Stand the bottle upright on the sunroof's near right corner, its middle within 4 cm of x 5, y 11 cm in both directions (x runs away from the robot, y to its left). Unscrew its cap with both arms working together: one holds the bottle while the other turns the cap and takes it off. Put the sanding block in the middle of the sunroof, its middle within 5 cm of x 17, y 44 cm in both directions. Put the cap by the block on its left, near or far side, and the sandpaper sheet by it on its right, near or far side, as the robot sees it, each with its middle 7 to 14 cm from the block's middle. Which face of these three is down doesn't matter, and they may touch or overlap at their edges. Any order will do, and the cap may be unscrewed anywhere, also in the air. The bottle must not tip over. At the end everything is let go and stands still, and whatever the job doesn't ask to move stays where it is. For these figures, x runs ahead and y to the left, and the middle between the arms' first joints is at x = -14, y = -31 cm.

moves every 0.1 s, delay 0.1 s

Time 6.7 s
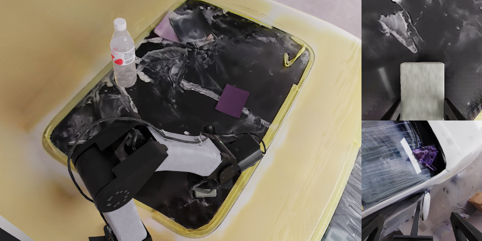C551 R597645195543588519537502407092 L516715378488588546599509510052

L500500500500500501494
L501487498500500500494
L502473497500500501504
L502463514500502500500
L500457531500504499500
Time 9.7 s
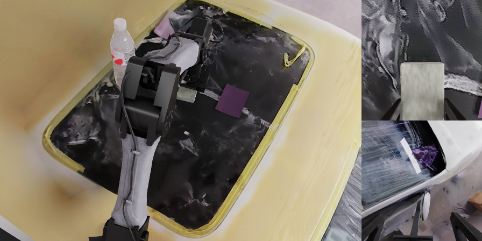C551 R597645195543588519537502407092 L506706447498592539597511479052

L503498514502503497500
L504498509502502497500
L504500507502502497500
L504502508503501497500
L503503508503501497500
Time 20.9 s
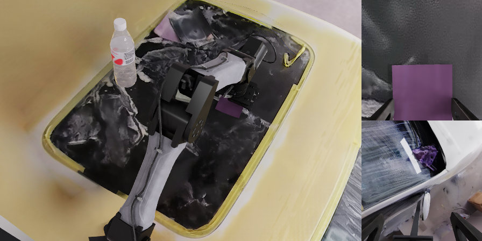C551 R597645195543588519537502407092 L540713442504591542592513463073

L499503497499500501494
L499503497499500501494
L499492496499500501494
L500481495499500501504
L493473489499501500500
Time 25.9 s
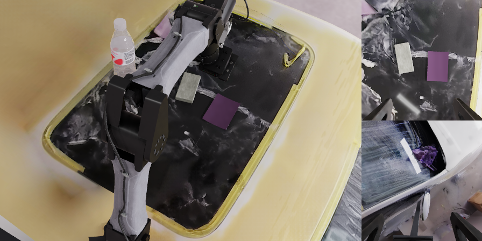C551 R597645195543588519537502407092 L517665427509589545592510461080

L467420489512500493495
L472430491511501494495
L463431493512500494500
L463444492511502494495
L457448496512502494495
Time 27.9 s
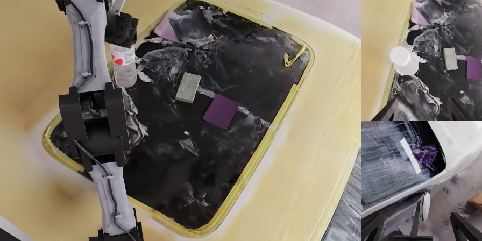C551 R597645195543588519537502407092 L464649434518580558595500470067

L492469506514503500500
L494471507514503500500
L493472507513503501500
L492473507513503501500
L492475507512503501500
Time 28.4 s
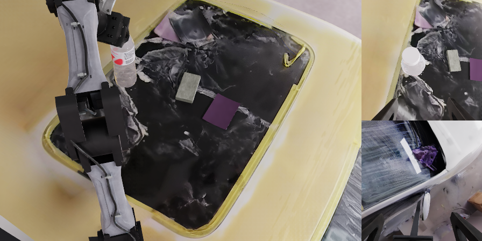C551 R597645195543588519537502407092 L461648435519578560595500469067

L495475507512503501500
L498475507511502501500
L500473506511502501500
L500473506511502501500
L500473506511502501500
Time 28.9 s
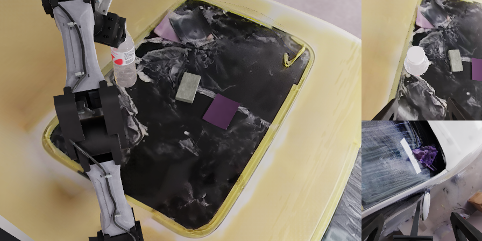C551 R597645195543588519537502407092 L459649435520577560595500469067

L500472505511502501500
L500473504511502501500
L500476502509501501500
L501481500507501501500
L501484498505501501500
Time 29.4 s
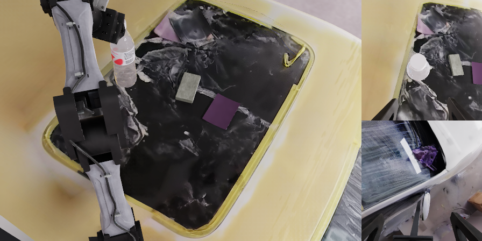C551 R597645195543588519537502407092 L459645438521573565595502467067

L501488496503500501500
L501491496
L501496497
hold
L500504499
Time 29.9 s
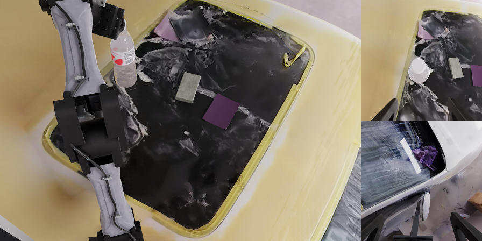C551 R597645195543588519537502407092 L459641437521571568594504467067

L500504499
L500504499
L500504499
L500504499
L500504499
L500504500
L500504500
L500503499
L499503499
L500504500
L500503500
L502511512
L504518525
L504519528
L505524535
L504520534
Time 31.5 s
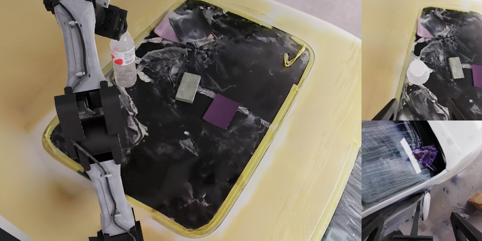C551 R597645195543588519537502407092 L460645440521573566594503467066

L503515533503499500500
L503513530504499500500
L503512527503499500500
L502512524503500500500
L502514521
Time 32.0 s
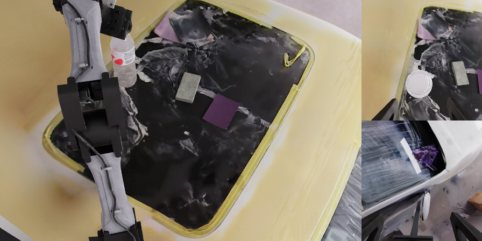C551 R597645195543588519537502407092 L462650447520572566594503467066

L502513519
L502513518
L503515518
L503518518
L502517517
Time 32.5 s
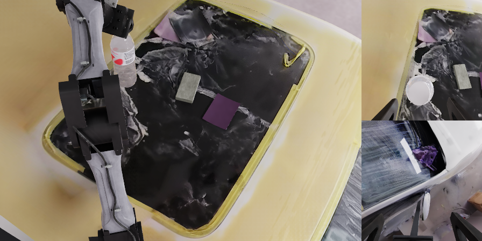C551 R597645195543588519537502407092 L462651450520571567594504467066

L502515515
L501514513
L501514512
L501513511
L501514511
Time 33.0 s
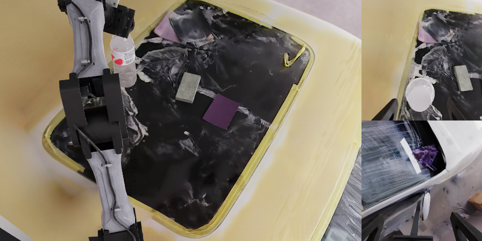C551 R597645195543588519537502407092 L462652451520571568594504467066

L501513509
L500509505
L500502503
hold
hold
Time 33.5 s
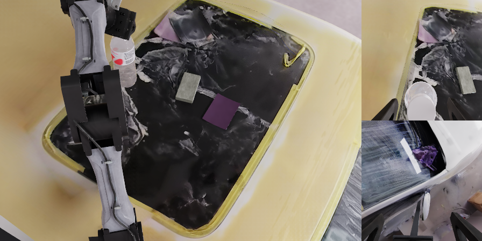C551 R597645195543588519537502407092 L463656453521571567594504467066

hold
hold
R492505512501497498500 L500499499500500501460
R485509524502494495500 L500499500500500501460
R478512534504492492500 L500499500500500500465
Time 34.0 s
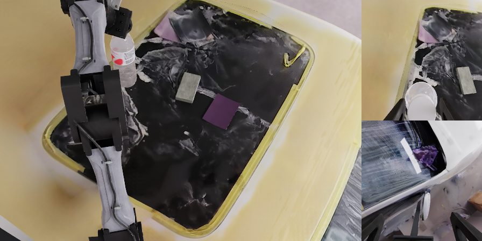C551 R596647196543588520538502408092 L462655454520571567594504467039

R486505525504495492500 L501499499500500500481
R490503525504496490500 L501494499500500500482
R492505528505496490500 L501490499500500500482
R486511536505494490500 L501486499
R492504525505497491500 L501486498
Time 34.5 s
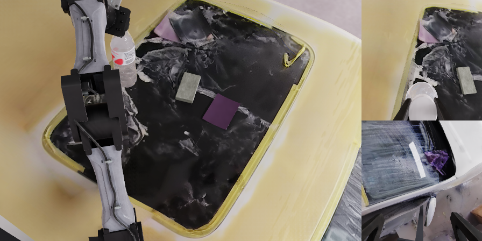C551 R586652209545584530551504414092 L462655454520572567595504468031

R494502524505498490500 L501481497
R494504528506498490500 L501475496
R487509535506495490500 L501469497
R492504526506498491500 L501469498505500500490
R495501525507499490500 L506469492506503500490
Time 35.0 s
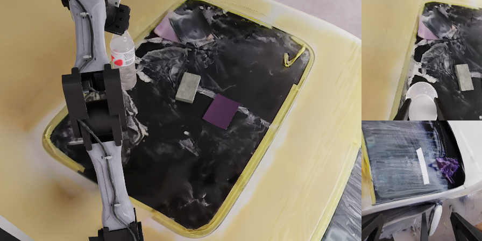C551 R577658222546579540562504422092 L462654453520575563595502468031

R494502528508499490500 L510471485507506500490
R488506535508496490500 L513470479507509500490
R493502527507498491500 L513467481508509500490
R496500527509500491500 L518466471508512500490
R494500530510499490500 L523467463508516500490
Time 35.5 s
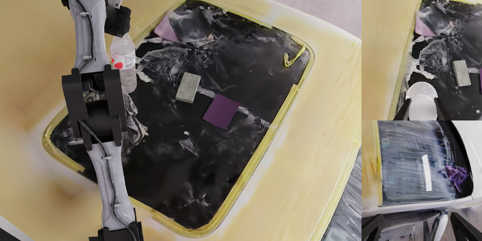C551 R571662232547574547568503427092 L463655451521577560594502465031

R487504536511496490500 L528468455508519500490
R493500528509498492500 L525468463509517499490
R494498528511499491500 L526468464510518499490
R493497532512499491500 L527469463510520499490
R485504539511496491500 L530470457510521499490
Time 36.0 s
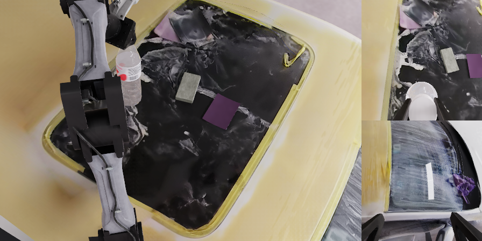C551 R563667244547567558576503435092 L469656438529579554587501451031

R492500530510498493500 L527470464510518498490
R494500532511499493500 L528471462510519498490
R492501534512498493500 L528472461510520498490
R484505540512495493500 L530474456510522498490
R489502532510497494500 L526472462509518497490
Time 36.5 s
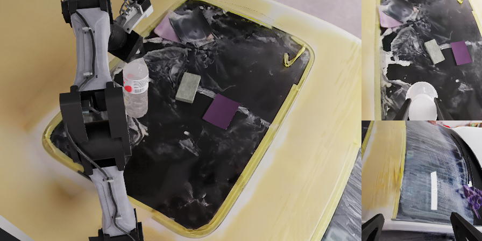C551 R557671254545560566581503442092 L475657428537579549578502438031

R490499532512498494500 L527474460509519497490
R489498535513497494500 L528476459509520496490
R483503540513495493500 L531479453508521496490
R488501531511497495500 L527477460508518496490
R488498532512496494500 L528477459508518496490
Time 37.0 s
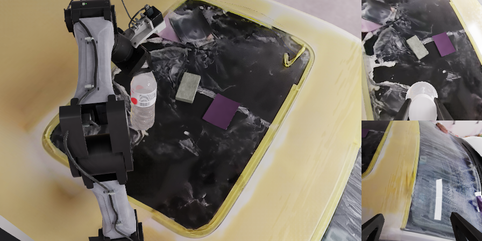C551 R549677266541553574586504449092 L482657416544580542566503425031

R487496535513495494500 L528478458508519495490
R482501540513493493500 L530482452507521495490
R486501531511495494500 L526481459506518495490
R486498531512495494500 L526482457506518495490
R484496534514494494500 L527483456506519495490
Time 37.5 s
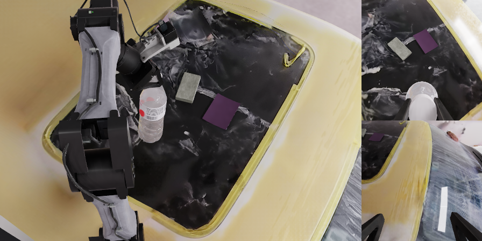C551 R542681279536544582590505458092 L489657405550580533550505414031

R479500540514492494500 L529485450506520494490
R484499530512494495500 L526483457505517494490
R483495531513494496500 L525483456504517493490
R480492536515492496500 L526485455504518494490
R476497542515490496500 L528488450504519494490
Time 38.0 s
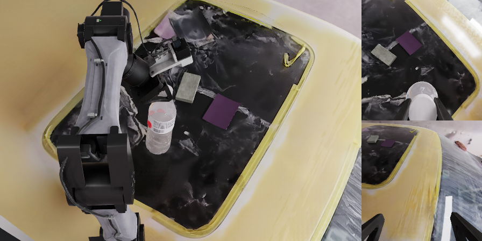C551 R536687290531536588593505465092 L495658393553581525534507406031

R480492535513492496500 L524487456503516493490
R479484538516491497500 L523488455503516493490
R477481542518490498500 L523490454503517493490
R474488548518489498500 L527493450503519493490
R478491536514491498500 L522490458503515493490
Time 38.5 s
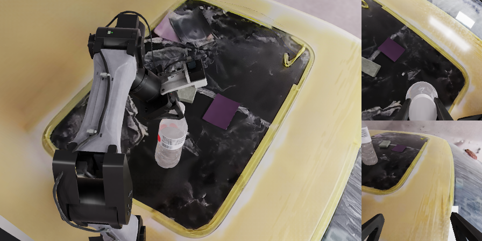C551 R530692303524527593596505474092 L503660381556581515515508401031

R477490535514490498500 L519491460502514493490
R477487538516489498500 L518494460501514493490
R474491545517488498500 L521498457501516494490
R478494534513490498500 L517495463501513493490
R478494533513490498500 L513494469502509493490
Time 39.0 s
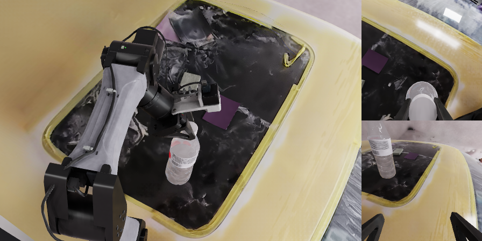C551 R523696317515517597598507484092 L509663369557582505498507400031

R477492536514489498500 L511494474502506493490
R476495544515488498500 L512496473502505493490
R479498531512490498500 L511493478502504493490
R481499531511490498500 L507491485502502493490
R482498534512490498500 L504490490501500494490
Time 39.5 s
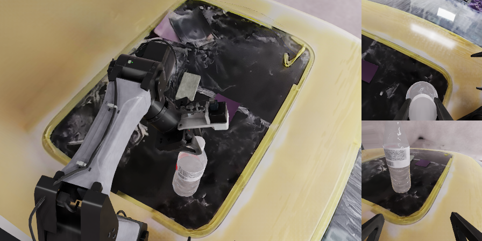C551 R518698330506507600599508494092 L511664364558581502493508401031

R481498541514489499500 L504490491501500494490
R485501530511490499500 L504490491501501494490
R488502524508492498500 L504490491501501494490
R490500521507493498500 L504491491501501494490
R493498522507495499500 L504493493500501495490
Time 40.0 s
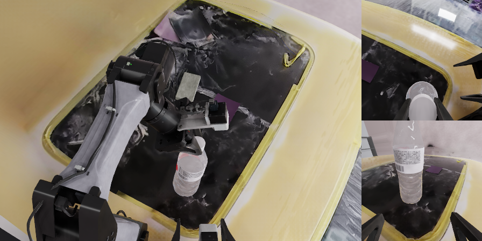C551 R512699342496498600600509504092 L511663363559581504493510401031

R495503519505496498500 L504495495499501496490
R497508515503496498500 L503498498498501497490
R498510513502497498500 L501499498
R499511512501497498500
R500512511
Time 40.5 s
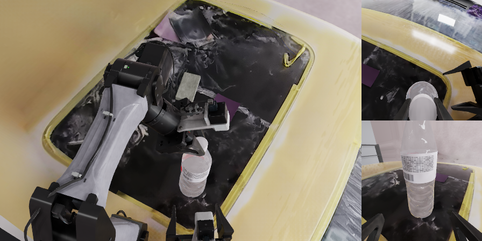C551 R510697349492490599599509509092 L513661362563577503493510401031

R501512511 L499502499
R501513511500498498500 L499502500
R502513508
R502513505
R502512502
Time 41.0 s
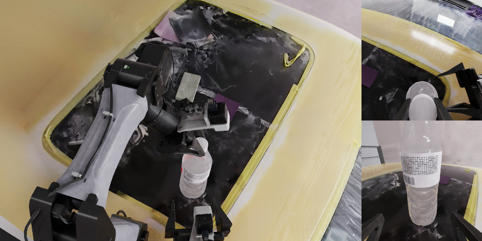C551 R509697352491489599599509510092 L513661361563577503493509401031

R502510502
R502510502
R502510502
R502509502
R502506501
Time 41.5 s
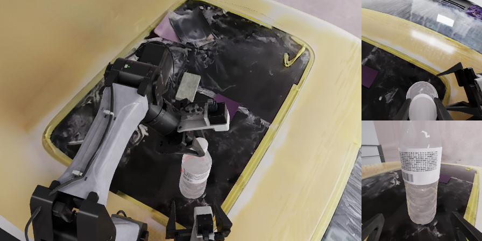C551 R509699352490490599599509511092 L513662361563578502492509401031

hold
R500498500
R499498500
R500498500
hold
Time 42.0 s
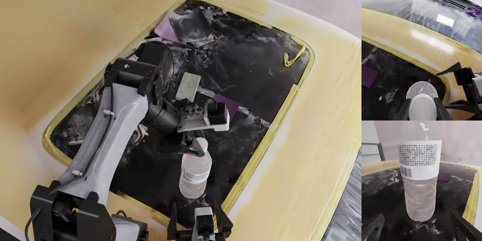C551 R510700352490491599599507511092 L513662361563578502492509401031

hold
R499497515 L500502500
R499495530 L500504500
R499497531 L500505501
R500506529496501500500 L500505502
R500514529494501500500 L500505503
R501517521493501500500 L500503503
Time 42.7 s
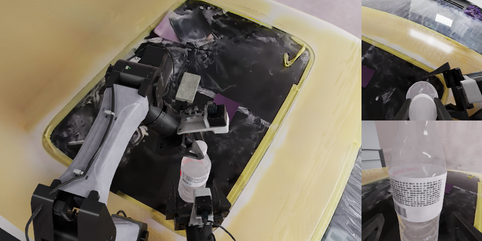C551 R509694364490484598599507511092 L512664361562578500492506400031

R502518517493501500500 L501503504504500500490
R502517515493501500500 L501502505504500500490
R502512512495501501500 L501502505504500500490
R503512507495501501500 L500502504504500500490
R503513502495501501492 L500502504504500500490
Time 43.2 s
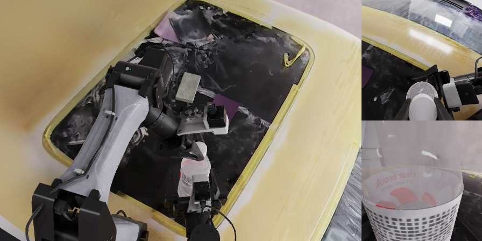C551 R508696370490487599599507511092 L513664361563578500492506400031

R503510501496501501492 L500502504504500500490
R503509501497501501484 L500502505504500501490
R503508501497501501484 L500502505503499501490
R503506501498501501484 L500502505
R502505500499501501484 L499502505
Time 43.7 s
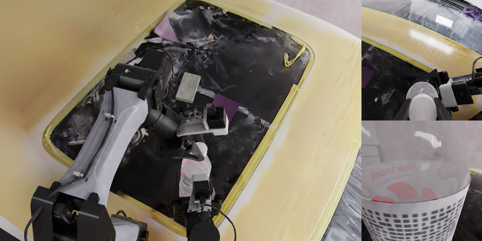C551 R509698370490490599599507511067 L513665361564577501493507401031

R502502500500501501484 L499502505
R501501500500501501484 L499502505
R501501500500500501484 L499502504
R501501500500500500484 L498502504
R500501500500500500492 L498502504
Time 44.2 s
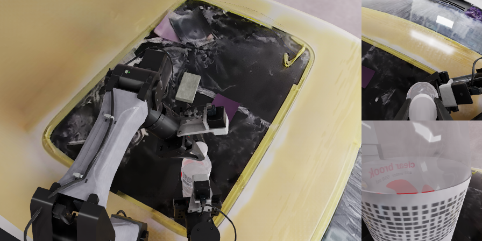C551 R509698370490490599599507511058 L513664361564577502493508401031

R501501500500500500492 L498502504
R500501500500500500492 L499502504502492501490
L499502504503484500490
L498502505503477499490
L497501507502473500490
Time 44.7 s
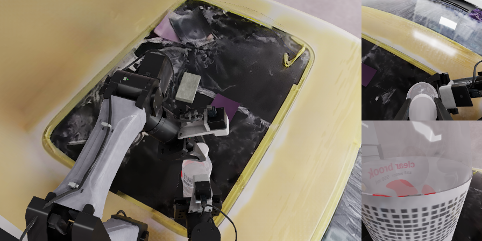C551 R509698370490490599599508511058 L513665360565576510502511401030

L496501509500470500490
L496501510499468499490
L495501510499467499490
L494501510499466498490
L493501510498465498490
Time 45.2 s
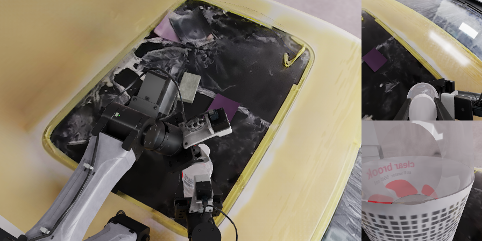C551 R509698370490490599599509511058 L514665361560573531531514406030

L492501509498465498490
L492501509498464498490
L491501509498464497490
L490501509499463497490
L488500508499463496490
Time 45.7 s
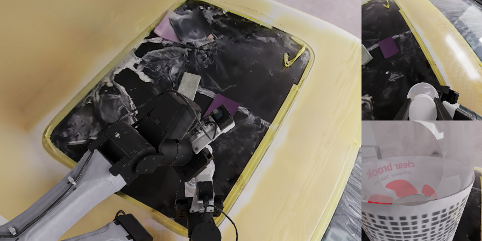C551 R510698370492490599599510509058 L515665362548571551560515422030

L488499508500463496490
L487498508500463495490
L487497507500463496490
L486497507500464496490
R497500500 L485496506501464497490
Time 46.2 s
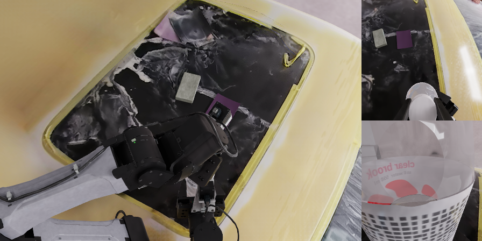C551 R511698370492490599599509508058 L515665363534569565583511445030

R496500500 L484495505502464498490
R496500499 L484494505502465498490
R496500499 L484495505502465498490
R496500499 L483495504503466498490
R495500499 L483495504504466499490
